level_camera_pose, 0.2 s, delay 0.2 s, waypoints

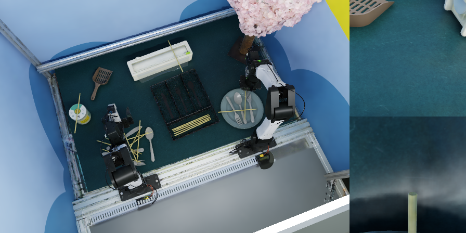R 370 1319 565, -1 100 0, 100 1 -9, 15. L -284 1292 434, -11 39 91, 98 -9 16, 93. Camera 1364, 0 95 30, 100 0 0
R593830391499600500600501491015 L429823358489539591598491516093

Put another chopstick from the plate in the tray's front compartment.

R592833392500600499600500491013
